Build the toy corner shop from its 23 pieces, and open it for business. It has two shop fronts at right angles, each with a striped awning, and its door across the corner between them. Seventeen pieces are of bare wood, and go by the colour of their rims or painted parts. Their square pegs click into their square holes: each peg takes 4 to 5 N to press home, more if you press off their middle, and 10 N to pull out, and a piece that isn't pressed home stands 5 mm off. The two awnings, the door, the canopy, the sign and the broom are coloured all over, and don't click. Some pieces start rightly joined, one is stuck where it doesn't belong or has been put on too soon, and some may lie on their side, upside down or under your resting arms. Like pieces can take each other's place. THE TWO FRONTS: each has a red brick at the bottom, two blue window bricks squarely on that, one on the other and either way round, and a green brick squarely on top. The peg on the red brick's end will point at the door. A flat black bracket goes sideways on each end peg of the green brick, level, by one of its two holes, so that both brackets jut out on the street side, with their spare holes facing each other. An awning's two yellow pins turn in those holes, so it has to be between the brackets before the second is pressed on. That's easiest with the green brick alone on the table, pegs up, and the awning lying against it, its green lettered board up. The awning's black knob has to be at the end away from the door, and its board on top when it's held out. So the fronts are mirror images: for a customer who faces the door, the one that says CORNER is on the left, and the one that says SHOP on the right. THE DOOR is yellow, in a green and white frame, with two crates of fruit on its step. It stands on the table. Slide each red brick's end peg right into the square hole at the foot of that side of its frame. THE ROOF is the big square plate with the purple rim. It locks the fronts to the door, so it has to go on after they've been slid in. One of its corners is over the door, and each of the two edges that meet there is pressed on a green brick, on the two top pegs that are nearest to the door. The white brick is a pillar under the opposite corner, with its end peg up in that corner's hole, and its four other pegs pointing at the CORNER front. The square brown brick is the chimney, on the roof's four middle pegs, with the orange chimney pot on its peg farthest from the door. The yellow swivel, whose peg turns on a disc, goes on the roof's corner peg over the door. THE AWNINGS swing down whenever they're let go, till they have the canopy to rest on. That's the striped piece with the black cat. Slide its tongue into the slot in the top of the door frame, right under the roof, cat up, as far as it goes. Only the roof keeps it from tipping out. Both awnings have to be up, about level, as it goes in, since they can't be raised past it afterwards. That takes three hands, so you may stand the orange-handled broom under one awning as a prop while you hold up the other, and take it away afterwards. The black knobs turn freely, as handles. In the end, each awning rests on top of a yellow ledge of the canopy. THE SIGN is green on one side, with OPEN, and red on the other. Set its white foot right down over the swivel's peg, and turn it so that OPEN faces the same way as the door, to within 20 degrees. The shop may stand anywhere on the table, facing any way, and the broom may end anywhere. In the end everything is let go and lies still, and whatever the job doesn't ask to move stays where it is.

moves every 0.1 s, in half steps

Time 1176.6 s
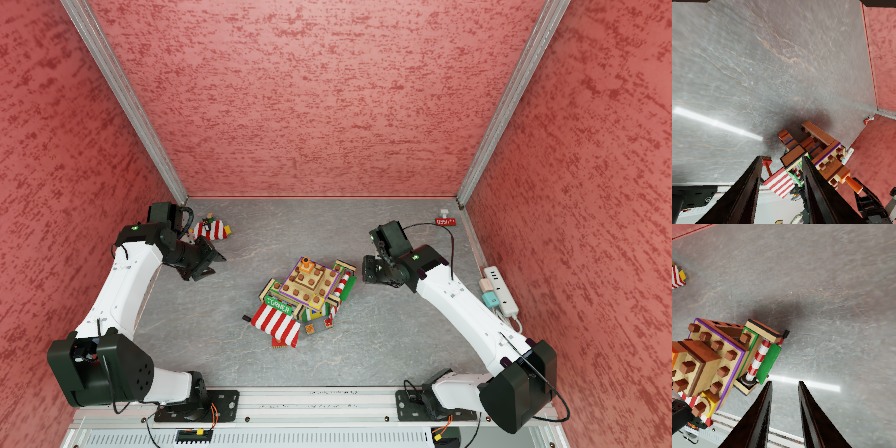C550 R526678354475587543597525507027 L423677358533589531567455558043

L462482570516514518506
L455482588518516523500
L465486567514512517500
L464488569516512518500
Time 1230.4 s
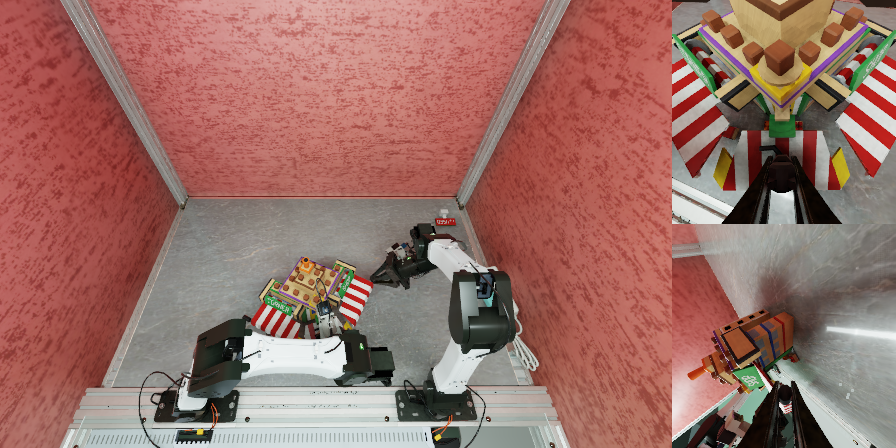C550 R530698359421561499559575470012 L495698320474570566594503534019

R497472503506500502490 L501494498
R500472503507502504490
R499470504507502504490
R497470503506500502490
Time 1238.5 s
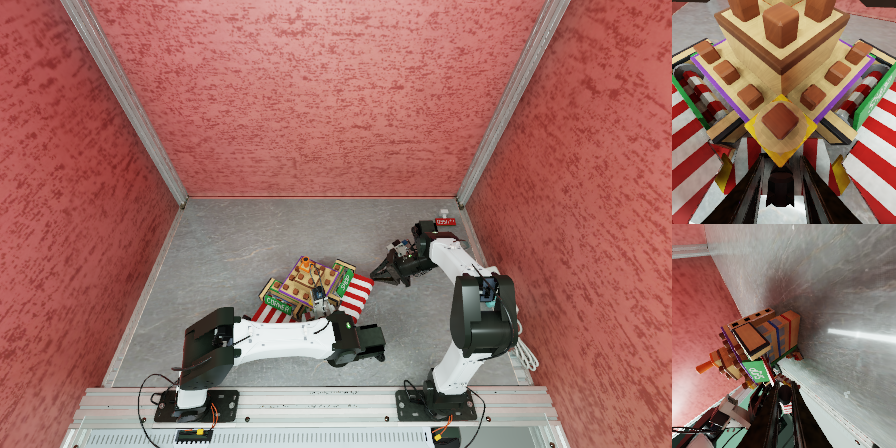C550 R529694359420560501558577472012 L492698330475569567594502534037

L503500490495502496500
L503500490495502496500
L501500490495500496500
L501500490495500496500
L501500490495500496500
L501500490495500496500
L501500490495500496500
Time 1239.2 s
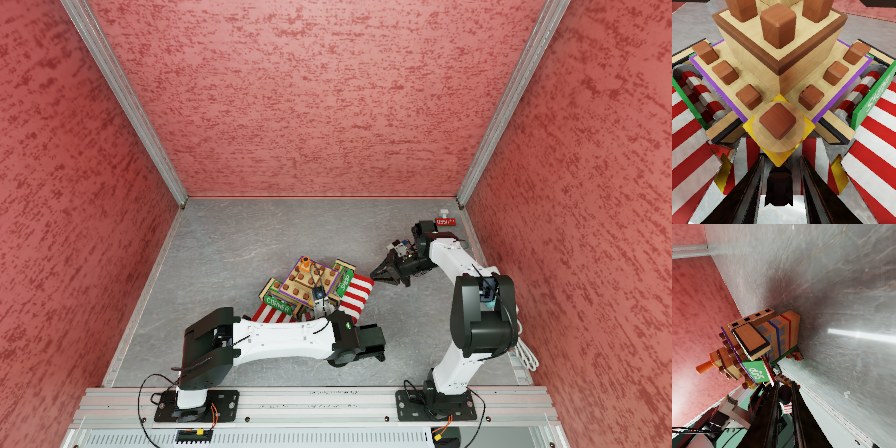C550 R529694359420560501558577472012 L492697330475570567594501533037

L501502490495500496500
L502504491
L502506491
L502506491
L502506491
L502506491
L502506491
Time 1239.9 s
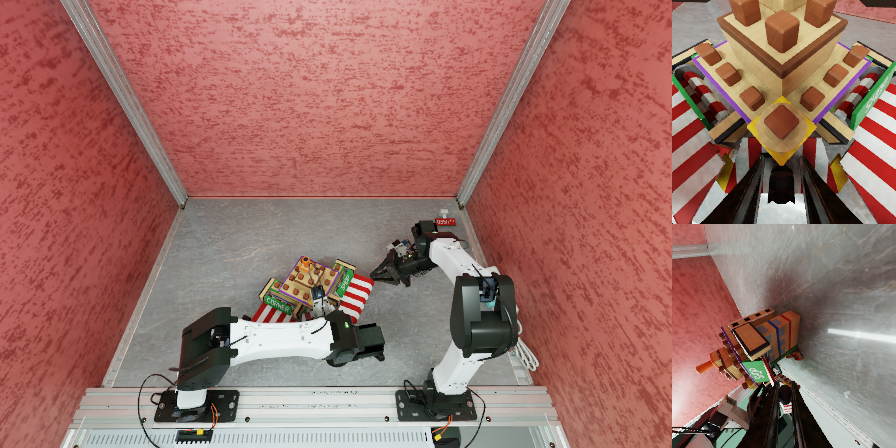C550 R529694359420560501558577472012 L492697330476570567594500533037

L502506491
L504506493
L504504493
L504504493
R500514500 L502504494
R501526498 L502504494
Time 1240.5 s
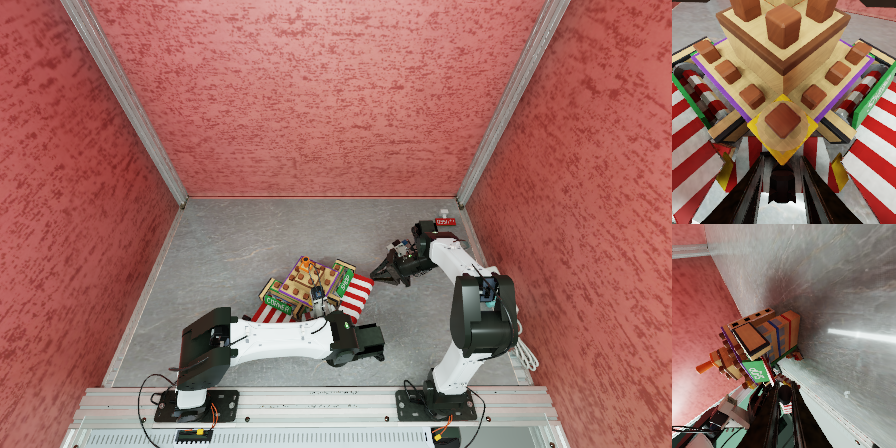C550 R530695359420560501558577472012 L492697330476570567594501534037

R500538500 L502504494
R497548500 L502502494
R497540503 L504502493
R495542503 L502502494
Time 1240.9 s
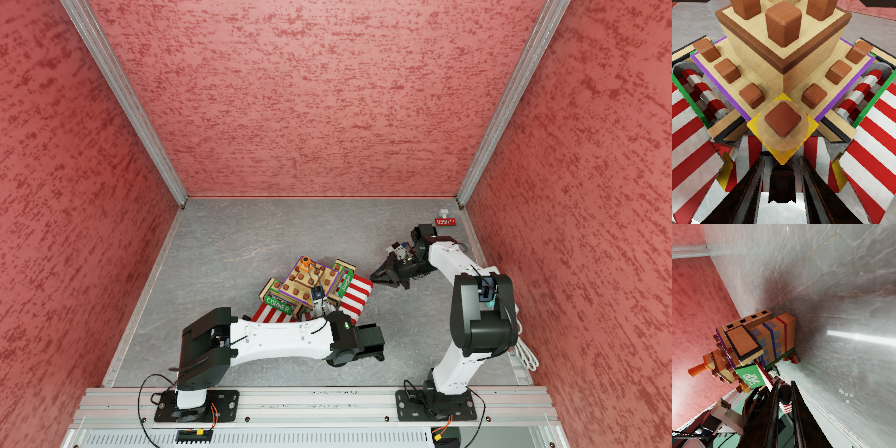C550 R530698359420560502558577473012 L492697330476571566594501534037

R493542502 L504502495
R493544502 L503502497
R493542502494502501490 L503502497
R490540502494502501490 L503502497
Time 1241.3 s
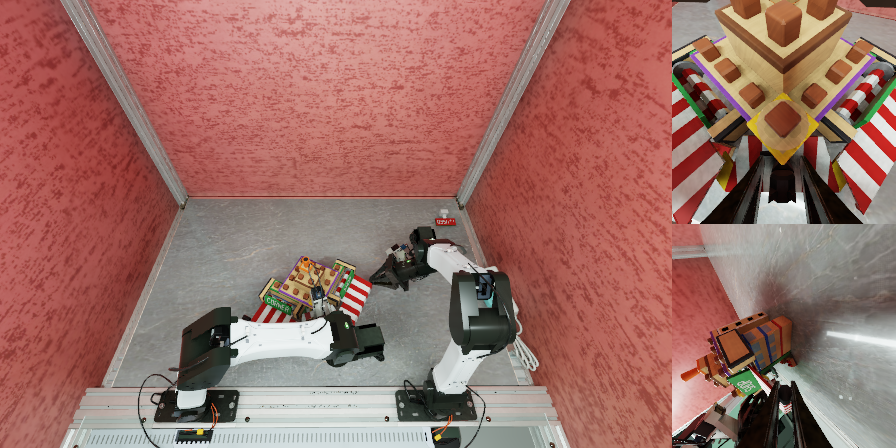C550 R530701360420560502558577473012 L492697330476571566594501534037

R489538504 L503502497
R488538505 L504502495
R489534504 L504502495
R492528504 L503502497
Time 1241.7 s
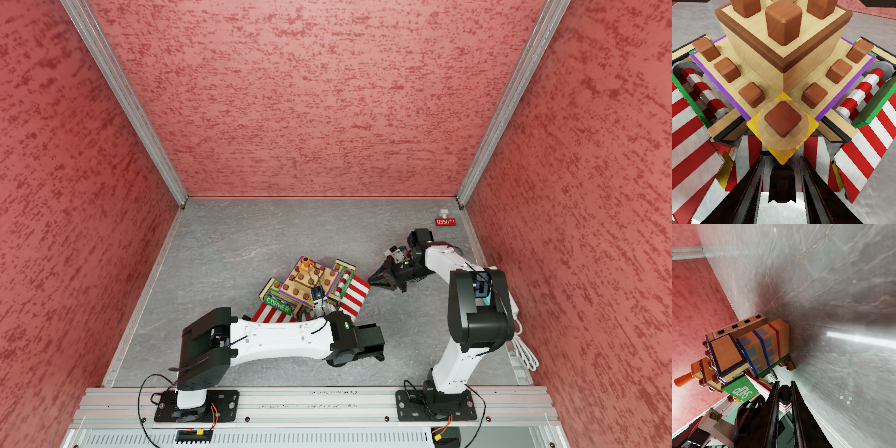C550 R529704360420560502557577473012 L492697329476571566594501534037

R493522502
R493522502
R494522501
R494522501
R494520501
R494520501
R494520501
R494520501
R494520501
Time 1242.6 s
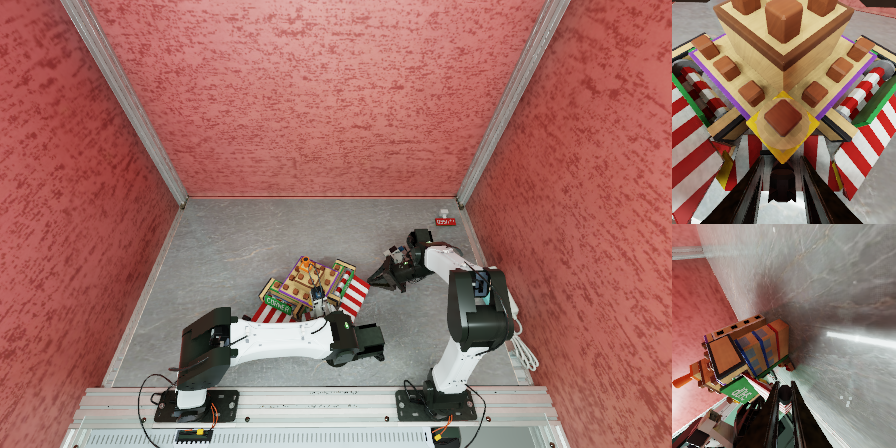C550 R528704360420560502557577473012 L492698329476571566594501534037

R494518501
R497512500
R500506500
hold
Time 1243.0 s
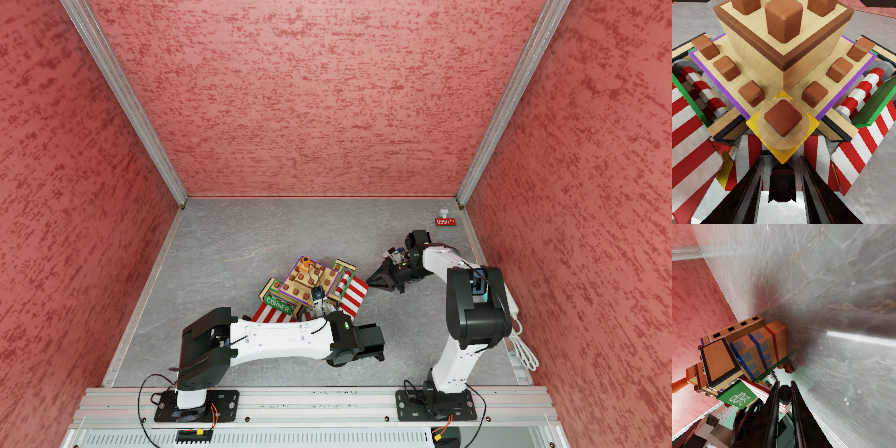C550 R528706360420560502557577472012 L492698329476571566594501534037

hold
R500502500497500500521
R500502500497500500521
R501502498497500500516
hold
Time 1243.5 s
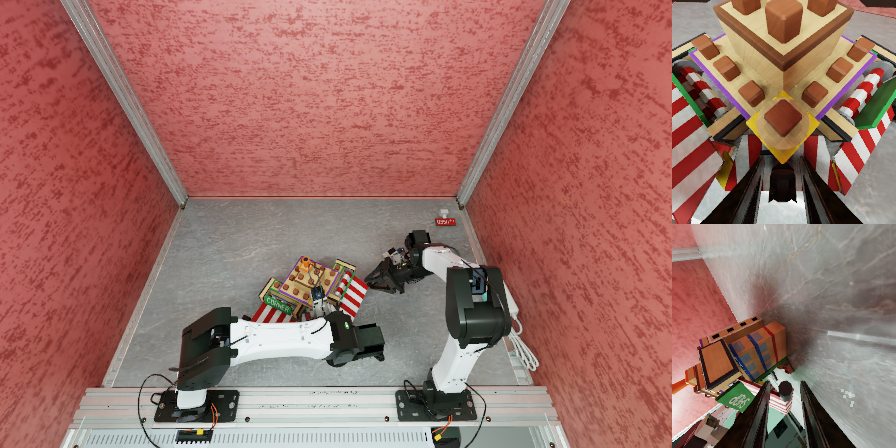C550 R528706360420560502557577471031 L492698329476571566594501534037

hold
hold
R525480498 L509476476
R549462497 L517454454
R571448505505498491500 L524432455502498486500
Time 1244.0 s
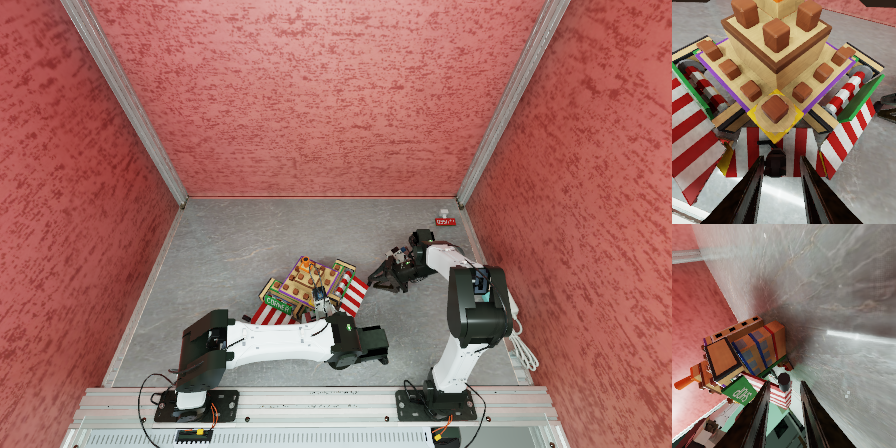C550 R532704361420560503557577470031 L496692326480572567594496533037

R580442507513496482500 L518430466504496477500
R566458505516494469500 L500428484503490469500
R554472504519494459500 L495412493505486460500
R537480497515494466500 L494426495503490469500
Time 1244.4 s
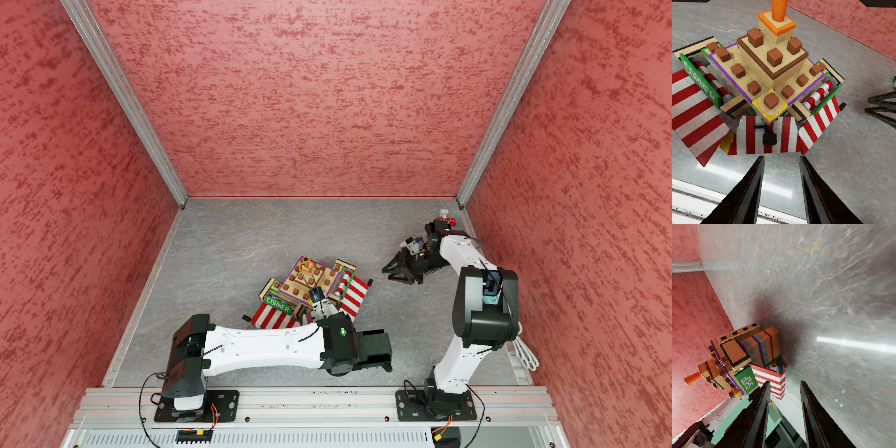C550 R542699365427568507565572474031 L499681323491573568591479535037

R535476505519498464500 L483428502500486469500
R537474515522500461500 L469434506497484472500
R534472518522502464500 L469442506498484475500
R534466525524504465500 L452440517494482476500
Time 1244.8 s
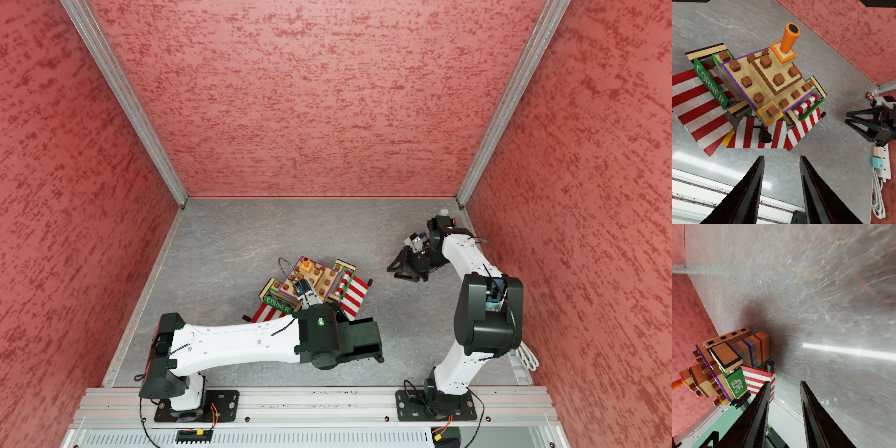C550 R546698366438577511575563479031 L496671323498574568584465541037

R534466528524506465500 L438446524491480480500
R536464532527508465500 L424452528487478481500
R529466527523506472500 L441466518489484488500
R531460528523508472500 L436480514485486493500
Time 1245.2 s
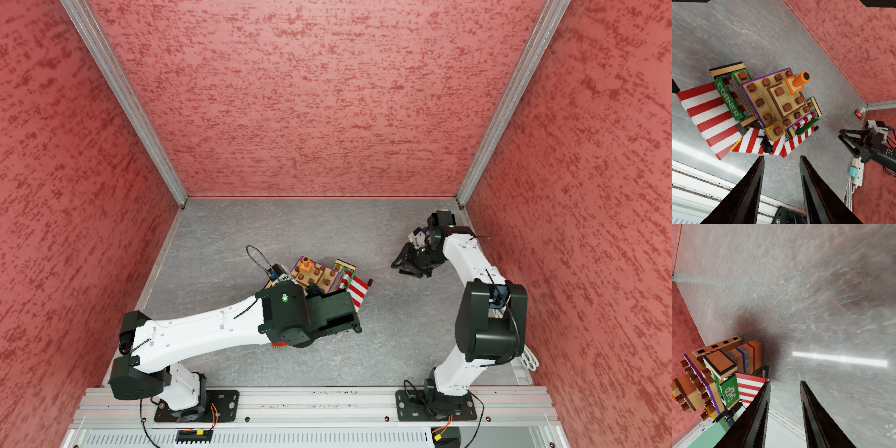C550 R549696368448583518581555481031 L487663328500577564575458551037

R533458533526510472500 L430494515481486497500
R536452535528512469500 L414496522477484496500
R530452530526510475500 L426498514480488499500
R531450531527512473500 L427506504477494499500
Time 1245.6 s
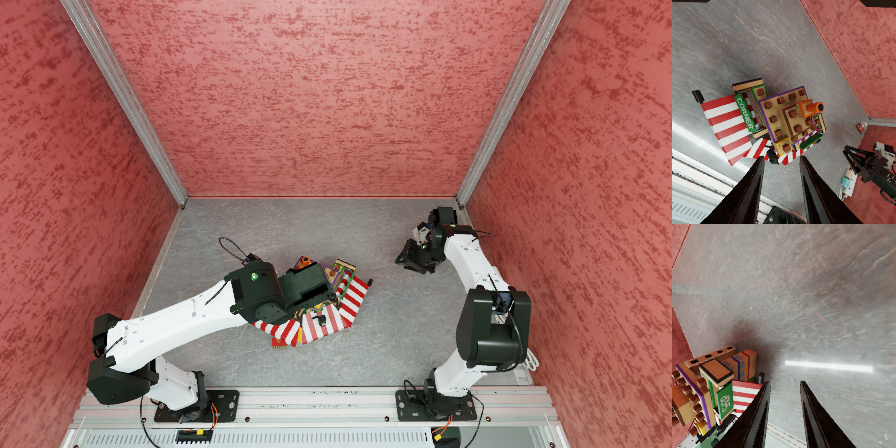C550 R553694371458587526586548481031 L476660332498582558566458562037

R533446535527514473500 L425516500473496501500
R536442538530514470500 L412524502467496502500
R532444534528512476500 L430518499473498501500
R534438534530514476500 L436522489471502497500
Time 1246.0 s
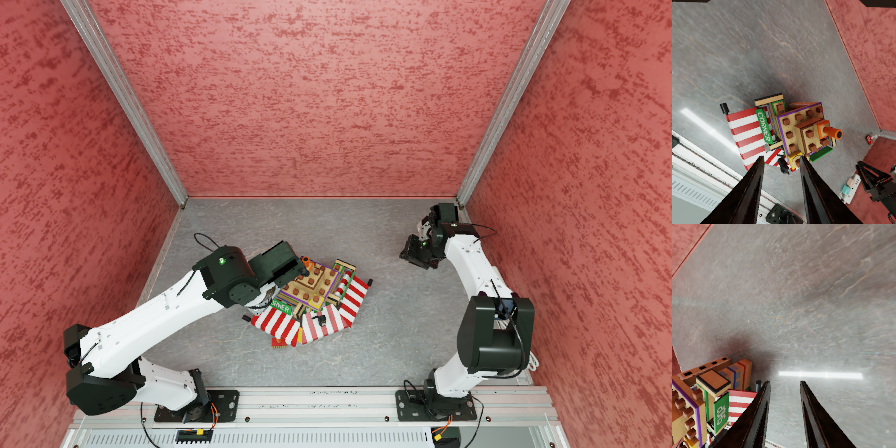C550 R556690374468588534589541480031 L463661334497588548561464571037

R536432535533518473500 L434530482467504493500
R537426536534520471500 L427536481465504492500
R542416540540524471500 L425538474463506482496
R551408542544526469500 L434542463461512472500
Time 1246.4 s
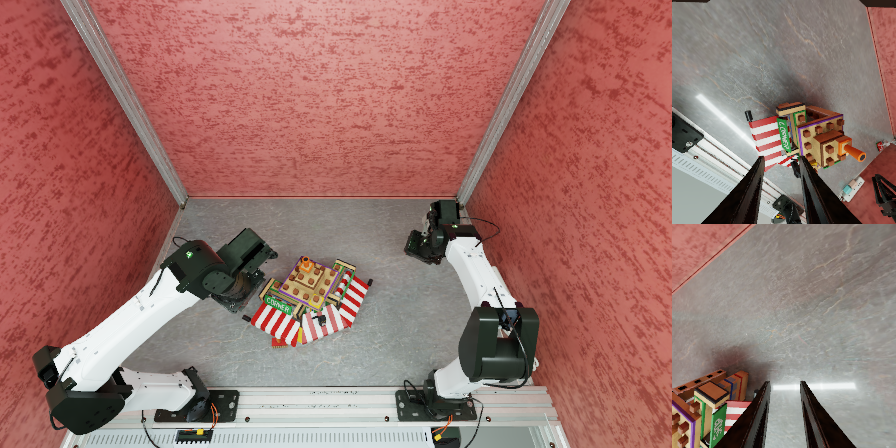C550 R559685377479587545592533478031 L449665333501594533555472579035

R543420536537522474500 L462534468470514477500
R541426532536522475500 L483532467476518467500
R540432530535524477500 L494534466479522459500
R534456525531520482500 L492540470483518449500
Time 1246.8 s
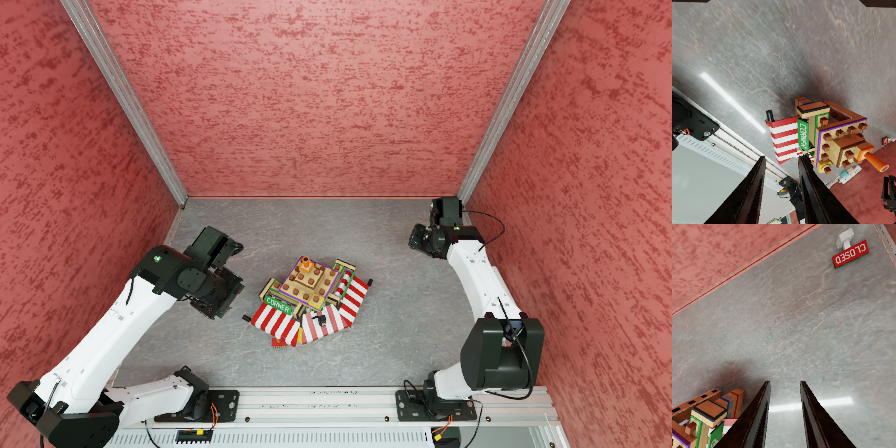C550 R564679381491582557593528474031 L441671327516597520551475582034

R529480519527516486500 L500532474492520444500
R522490511519512490500 L521526481503524440500
R518484510515510492500 L529524490510524438500
R515468513516508493500 L530532502519520440500
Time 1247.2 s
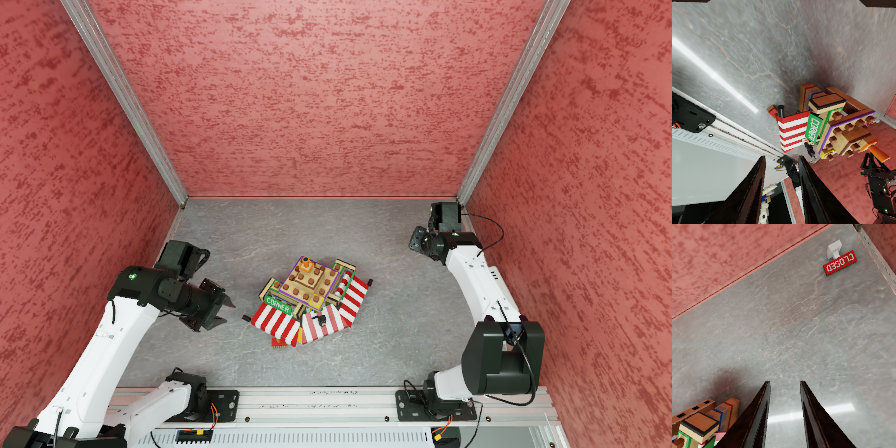C550 R565681381495580560592526472031 L438677323540590516544465583034

R512468510516506493500 L525540510525514442500
R511470509514506493500 L524526515525512458500
R512472507514506493500 L513516522522508477500
R511472506514506493500 L503510528520506491500
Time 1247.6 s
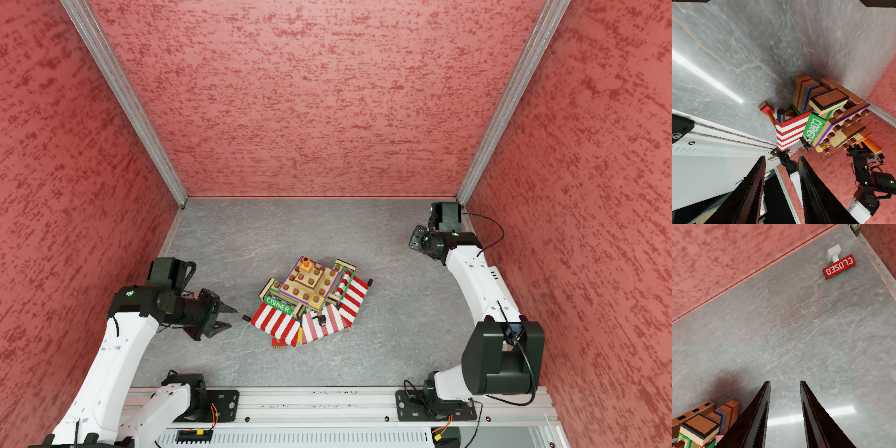C550 R565680382496579561592526472031 L439683323555581522538453580034

R511472506514506493500 L492520525514502499500
R512472505511506493500 L486524520512498502500
R510472503511506493500 L489520517510498503500
R510472503511506493500 L490514515509498502500
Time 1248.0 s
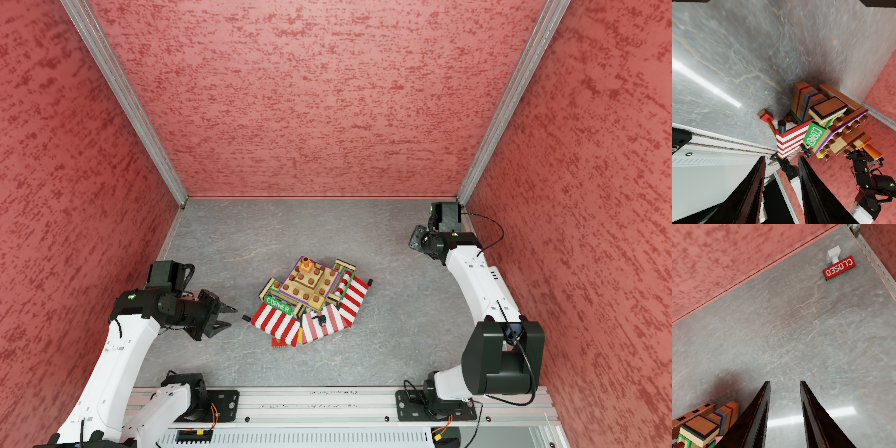C550 R565680382496579561592526472031 L438686325554580525537451579034

R510472503511506493500 L496514515507500504500
R510472503511506493500 L500518516506500502500
R510472503511506493500 L503522515
R510474503511504496500 L504520514
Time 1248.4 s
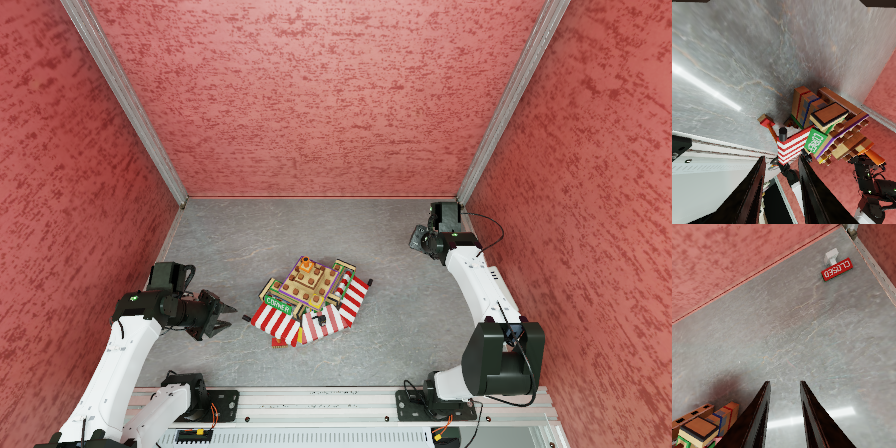C550 R566680382497579562592526472031 L437688326552581526538450578034

R509476505511504496500 L504516514504500501500
R509478505511504496500 L505510512
R507478504509504495500 L504508511
R509480502508504496500 L504506508
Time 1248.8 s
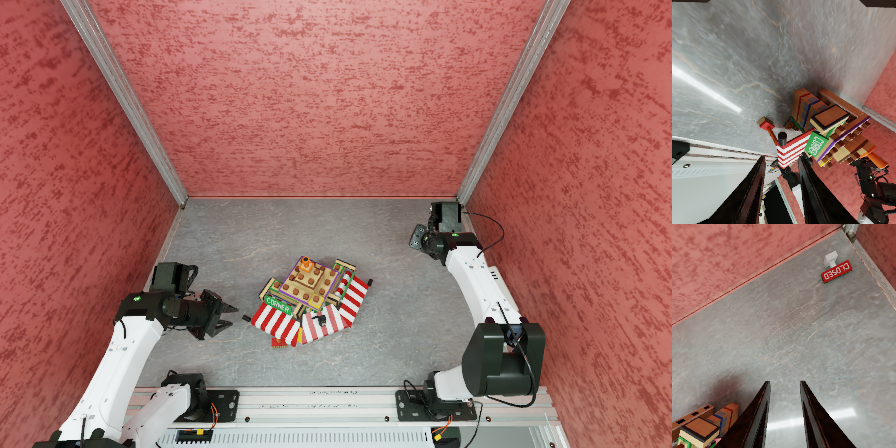C550 R566679382497578562592526472031 L437689326551581527538450578034

R509480502508504496500 L502506507
R507480504508502496500 L503506505
R507480504508502496500 L503506505
R507480504508502496500 L503506505
R507480504508504496500 L503504505
R509480502508504496500 L503506505
R506482502508504496500 L503506505
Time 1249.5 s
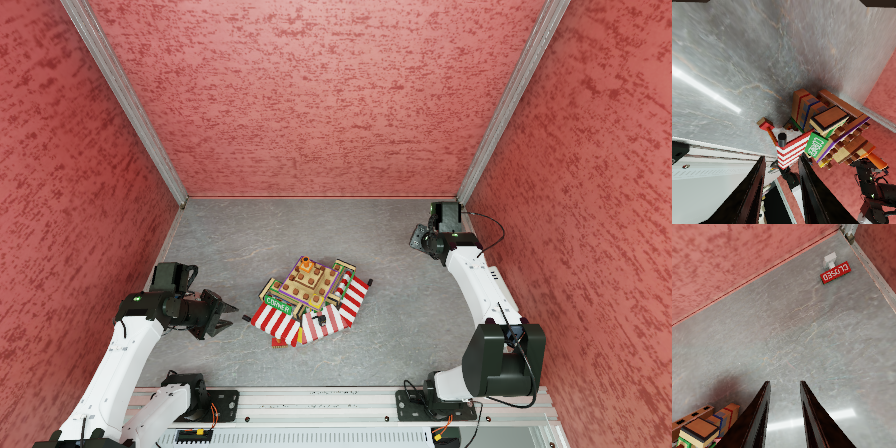C550 R566679382498578563592525471031 L437689327551581527538450578034

R506484502507502498500 L503504505
R506486502507502498500 L503504505
R506488502505502497500 L503506505
R506488502505502497500 L503504505
R506488502505502497500 L503506505
R506488502505502497500 L503506505
R506488502507502498500 L503506505
R504488501506502499500 L503506505
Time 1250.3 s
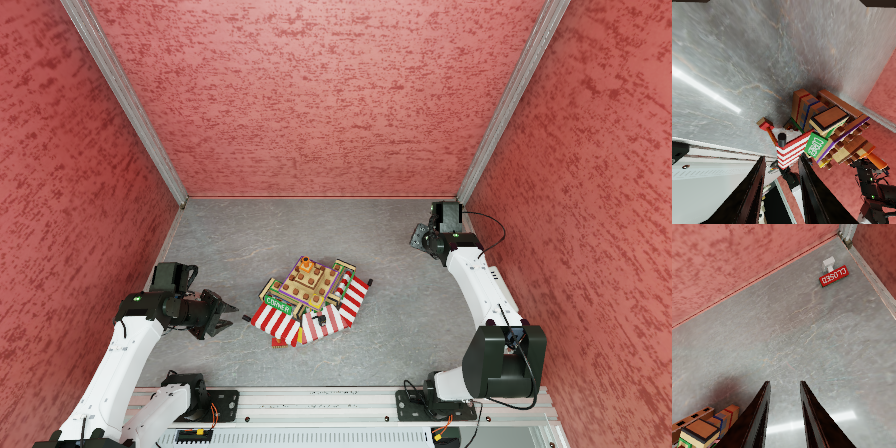C550 R566678383499577564592525471031 L437689327551581527538450578034

R504492501 L503506505
R504496501 L503504503
L503502503
hold
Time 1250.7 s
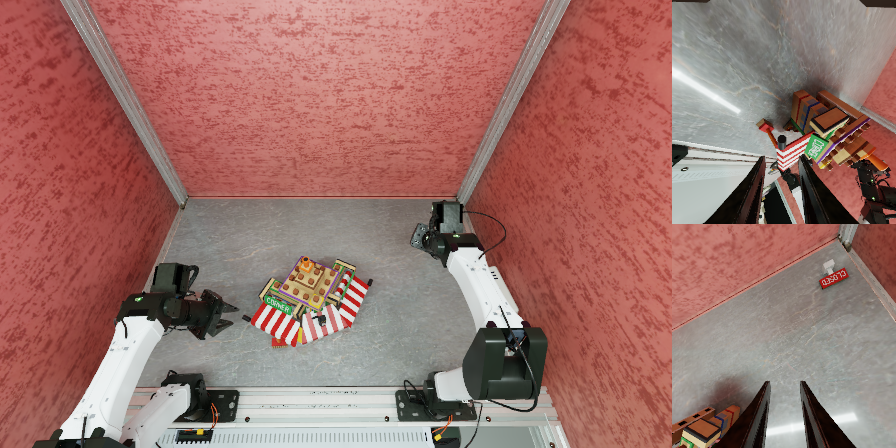C550 R566677383499576565592526472031 L437690327551581528538449577034

hold
hold
hold
L510508501
L517516501
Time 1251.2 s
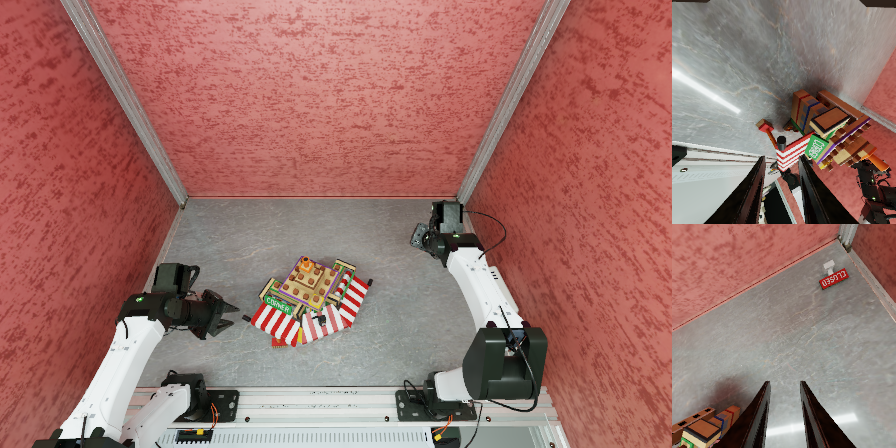C550 R566677383499576565592526472031 L438691327552581527538450577034

L520522504
L518520510
L511516515506496502500
L510514516506496502500
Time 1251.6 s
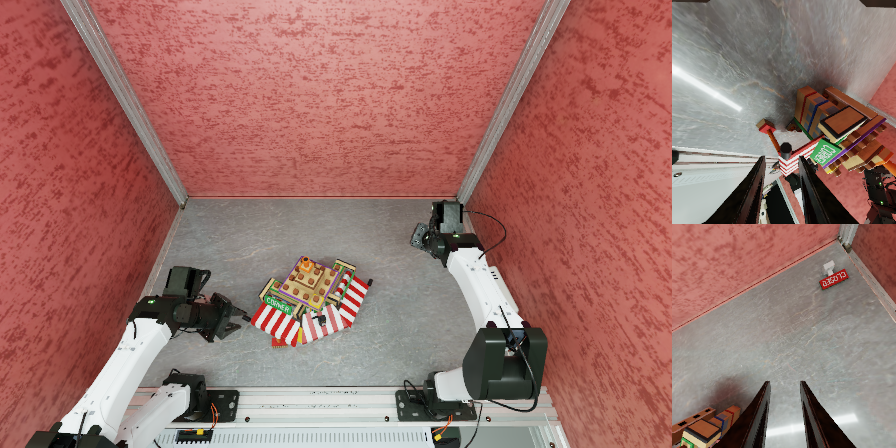C550 R566677383499576565592526472031 L442695327553581525539450577034

L503508515506496502500
L503506515506496502500
L503508513503496503500
L504510511
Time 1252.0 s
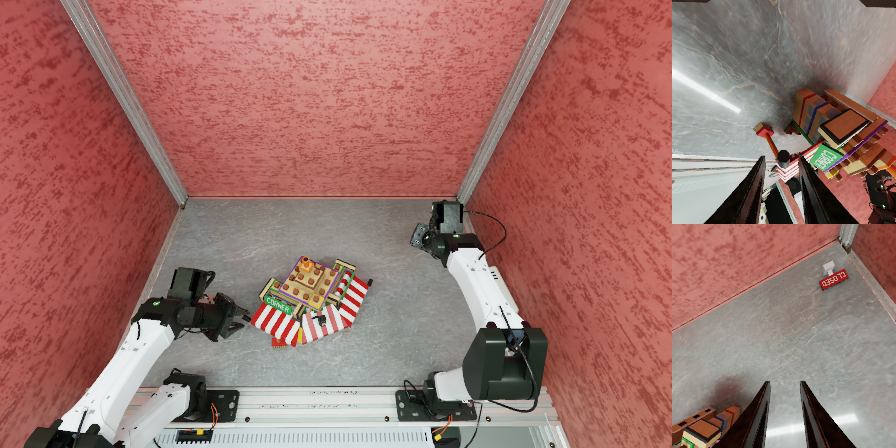C550 R566677383499576565592526472031 L443696328552581527539449577034

L504512511
L503514513
L502512510
L499506507
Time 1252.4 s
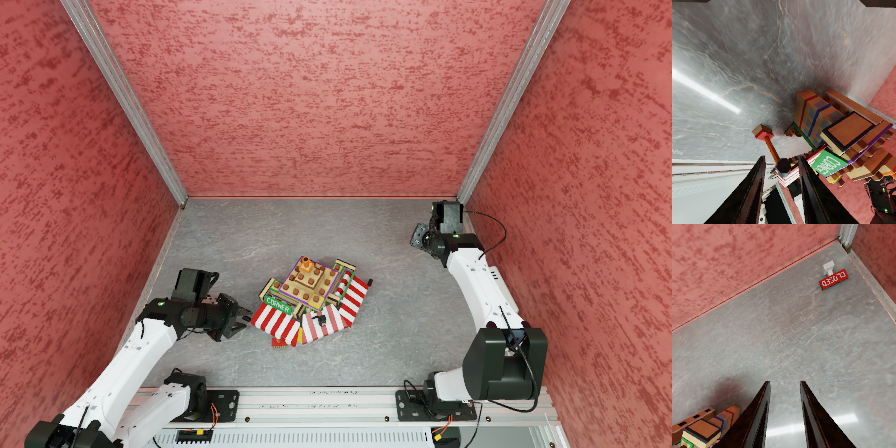C550 R566677383499576565592526472031 L444698328552581527539450577034

L496502507
L498502506
L496502505
L496502505
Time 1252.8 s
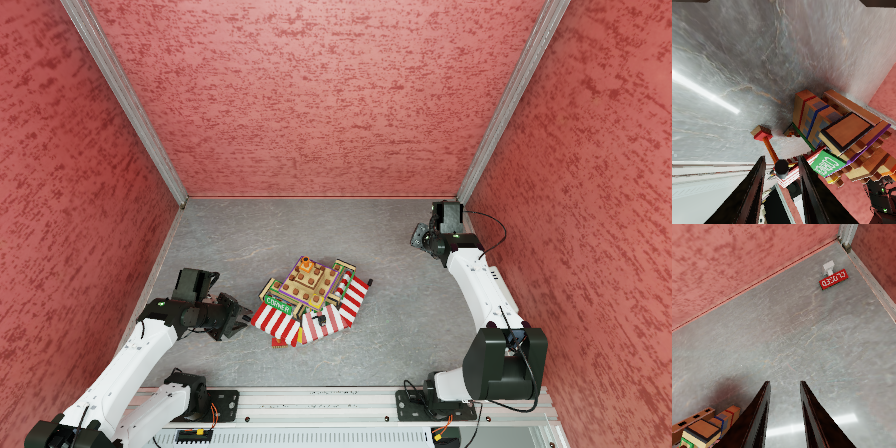C550 R566677383499576565592526472031 L444698329552581527538449577034

L496502505
L497502503
L497502503
L496502502
L495502503
L495502503
L496502502
L497502503
L496502502
L495502503
L496502502
L496502502
L495502503
L495502503
L496502502
L497502503
L496502502
L495502503
L495502503
L496502502
L497502503
L497502503
L496502502
L495502503
L496502502
L496502502
L496502502
L496502502
L496502502
L496502502
L497502503
hold
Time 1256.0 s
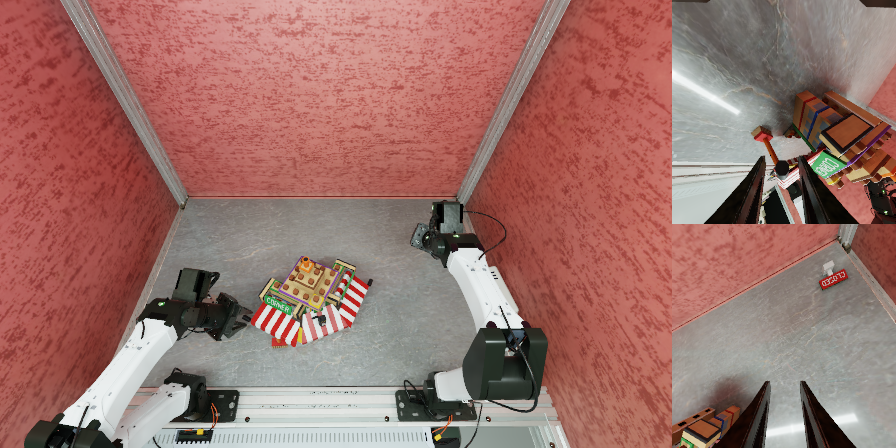C550 R566677383499576565592526472031 L444698329551581528538449577034

hold
hold
hold
L499500502500500500466
L500500500500500500466
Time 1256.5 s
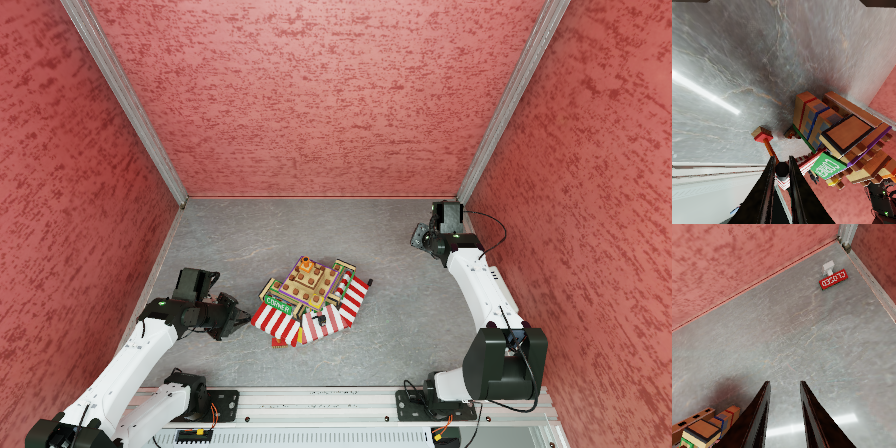C550 R566677383499576565592526472031 L444699329551581527539450577013

L500498500501500498486
L500500500500500500490
L500500500500500500490
L501500498500502500490
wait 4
L501488498499500502490
L501476498496500502490
L500464500492500504490
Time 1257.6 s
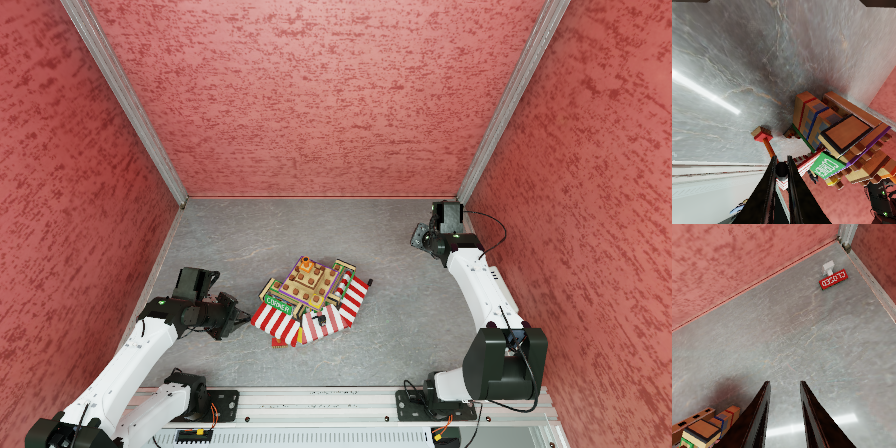C550 R566677383499576565592526472031 L444698329551582527539451578011

L502454504491500505490
L503452505491500505490
L505454504489500507490
L506458505492500504490
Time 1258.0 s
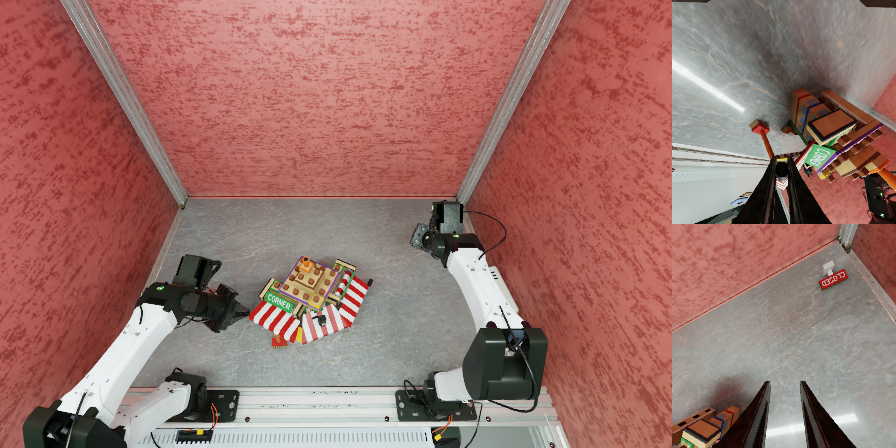C550 R566677383499576565592526472031 L444692331548585522541456580011

L506462508492498504490
L506474505
L504482501
L503488500
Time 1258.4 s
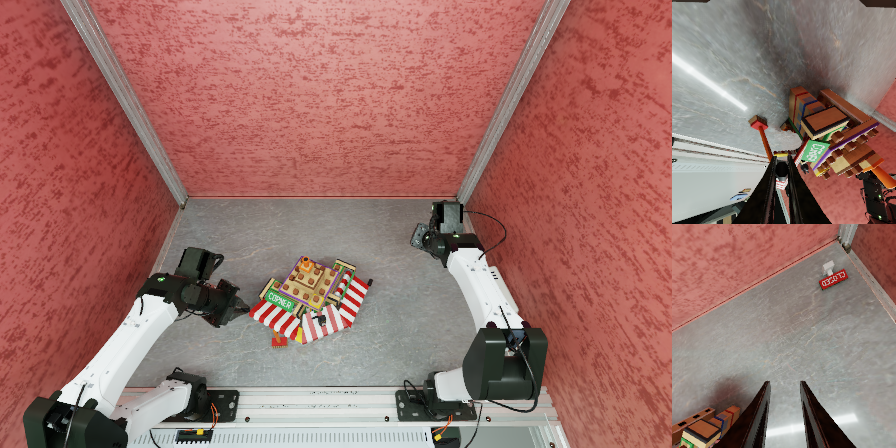C550 R566677383499576565592526472031 L444689332547586520541459581011

L502488501
L502488501
L502488501
L502488501
L502488501
L503490500
L501494498
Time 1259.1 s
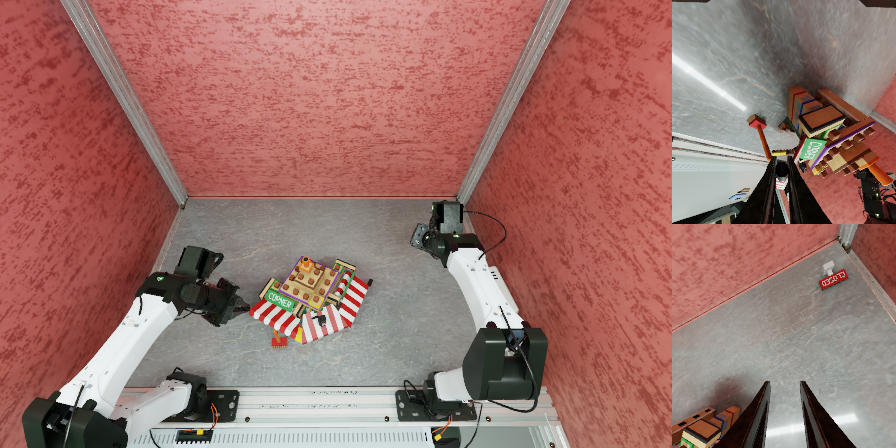C550 R566677383499576565592526472031 L445688332547586520541458581011

hold
hold
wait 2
R495528488492500494500
R489554473485500490500
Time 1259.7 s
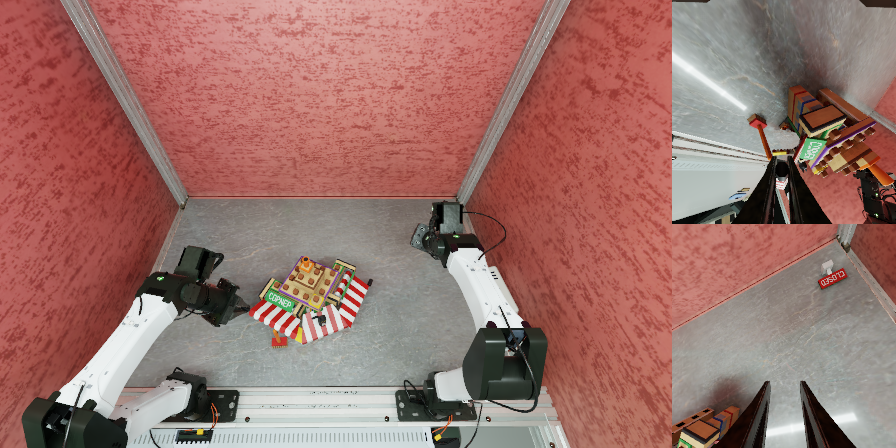C550 R567679382500577564593524471031 L445688332547586520541459582011

R490556471483500489500
R473552467478498482500
R461546465472500474500
R467540470477500478500
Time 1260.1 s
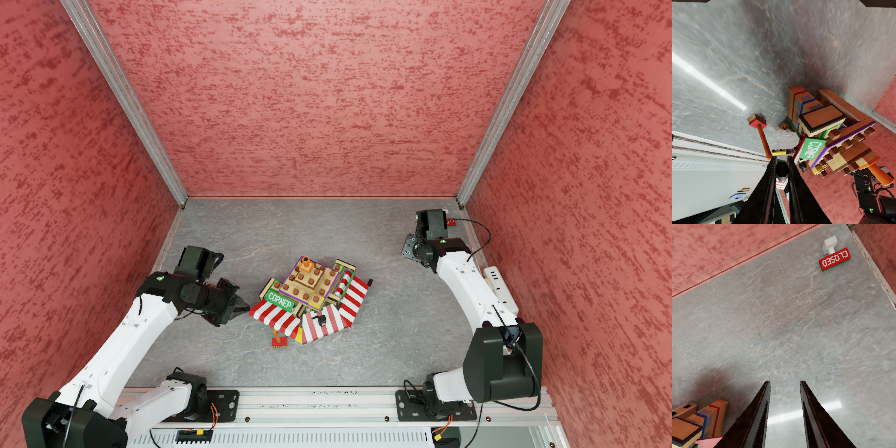C550 R561686377505582557595514472031 L445688332547586520541459582011

R453504487481504479500
R441458508491510477500
R414422519502510478500
R402412515510510482500
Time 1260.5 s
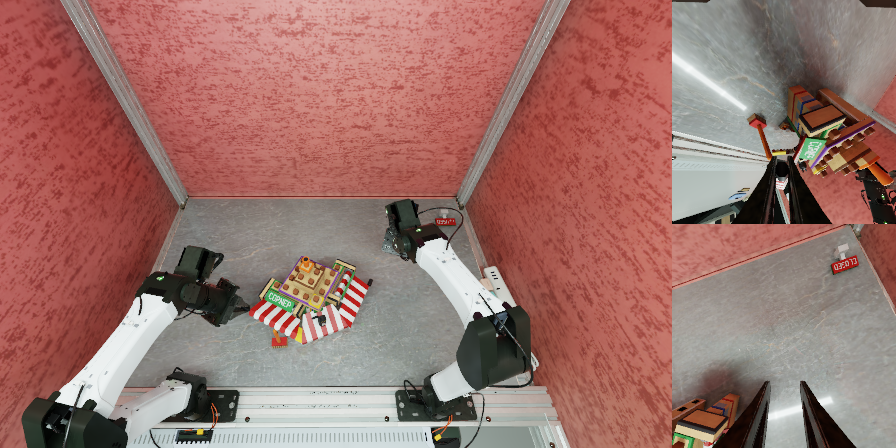C550 R547678379510582557596506473031 L445688332547586520541459582011

R410428493510514485500
R413442485510518485500
R421460479509516486500
R433470478510514488500
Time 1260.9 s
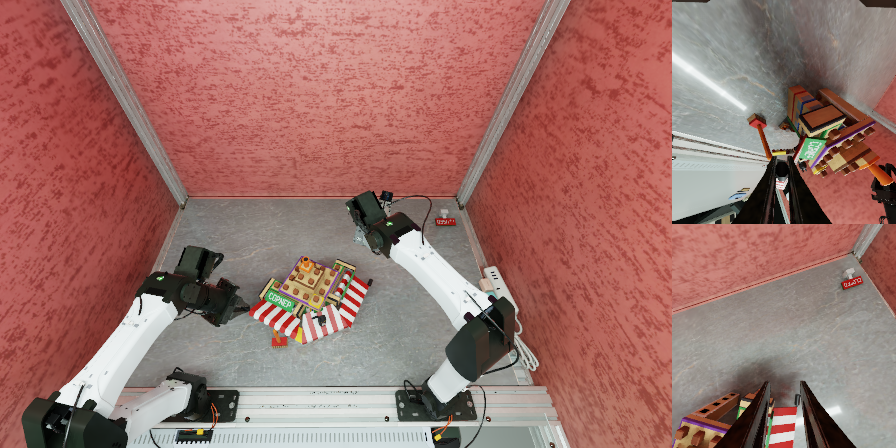C550 R529666378513576564596507473031 L445688332547586520541459582011

R444476477510514488500
R469484484506514489500
R462484484509510492500
R454488477512508492500
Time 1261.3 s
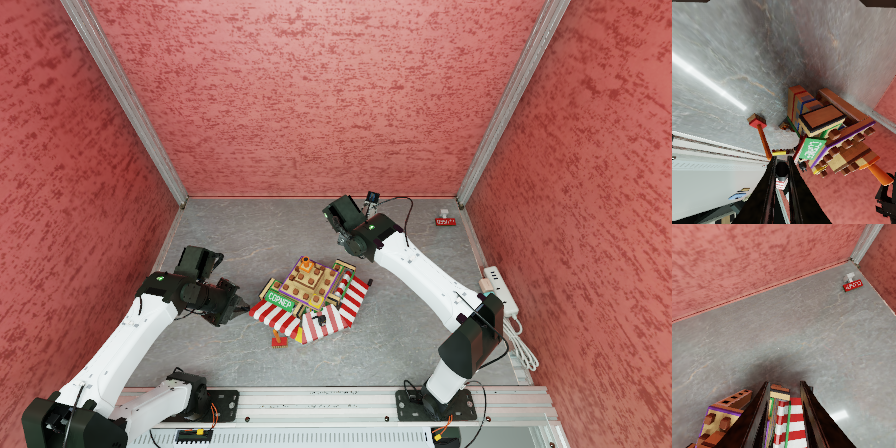C550 R520662374515572568595507470031 L445688332547586520541459582011

R438484472514506493500
R448488478511506493500
R454490477512506495500
R455494470515506494500
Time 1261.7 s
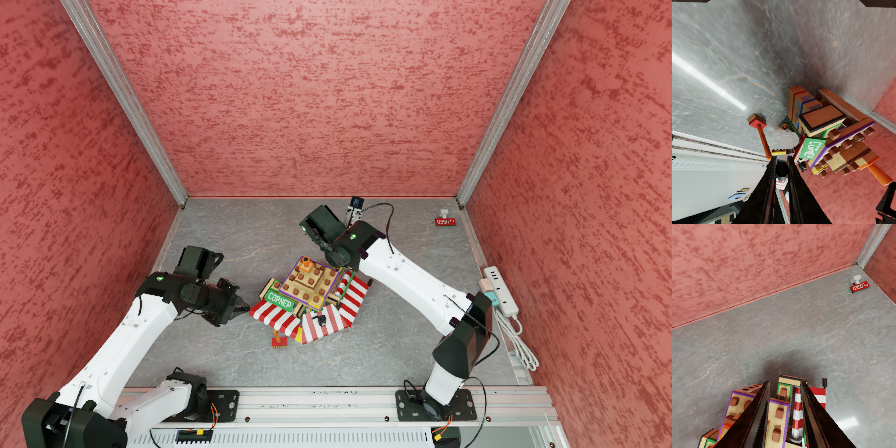C550 R510659369514567573595511472031 L445688332547586520540459582011

R441492464517504496500
R451494472512502495500
R453498472514504496500
R454498467514504496500
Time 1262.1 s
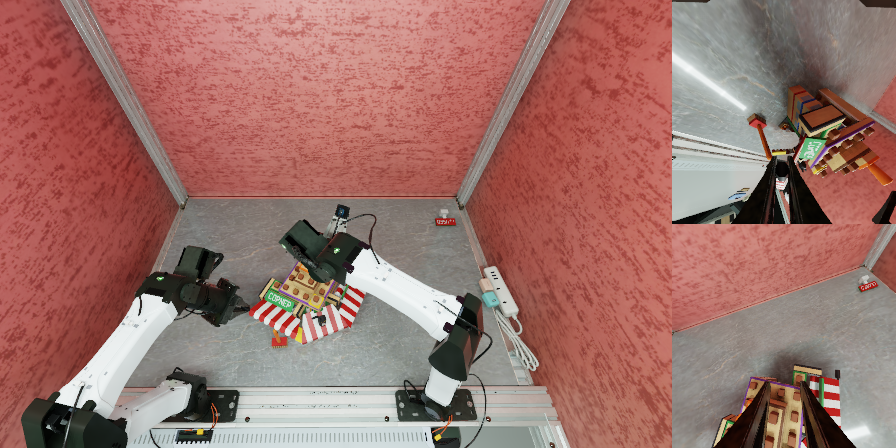C550 R500657363511562577596515475031 L445688332547586520540459582011

R443498455518502497500
R451502465514502496500
R455506463514502496500
R457506461515502497500
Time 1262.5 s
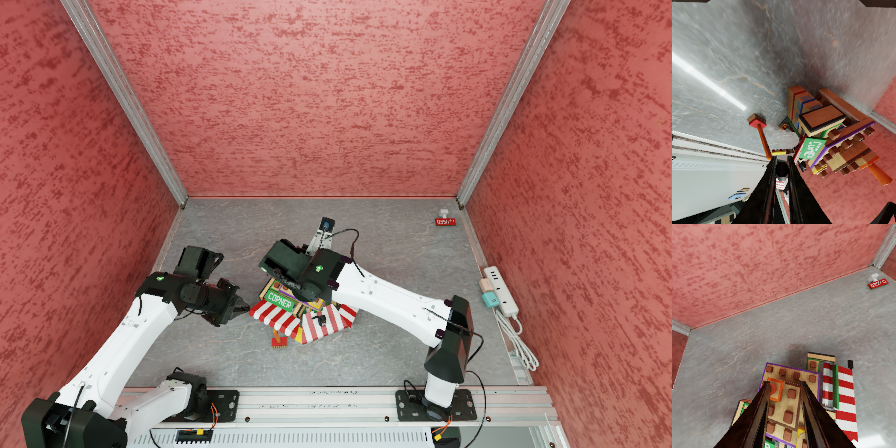C550 R491657356507558581596519478031 L445688332547586520540459582011

R450506451518500497500
R456506459514498496500
R462512458514500496500
R462516455515500497500
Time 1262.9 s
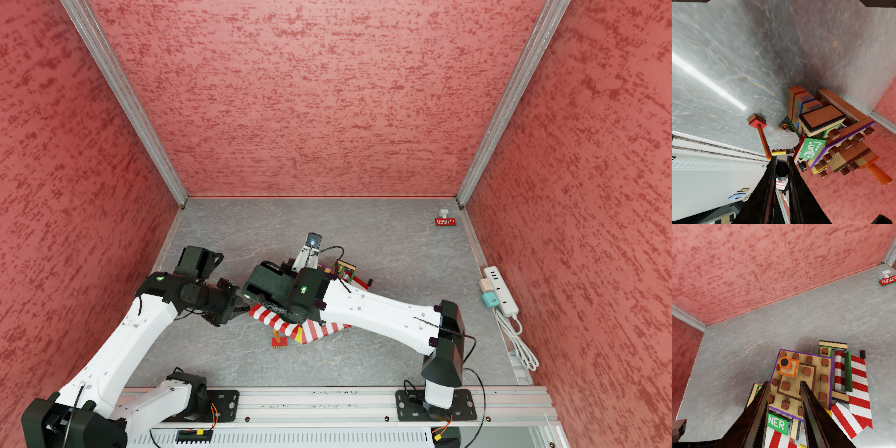C550 R483658348502553585596523483031 L445688332547586520540459582011

R455520444517498498500
R462522452515496494500
R466530453515496494500
R467536452515496494500
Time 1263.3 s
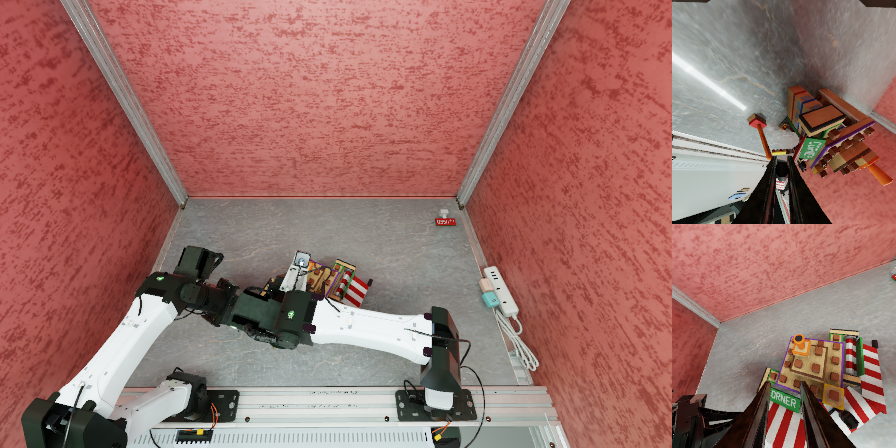C550 R477659339496548587596527489031 L445688332547586520540459582011

R461540441517496496500
R466534451512496495500
R470540452512496495500
R477544450512496495500
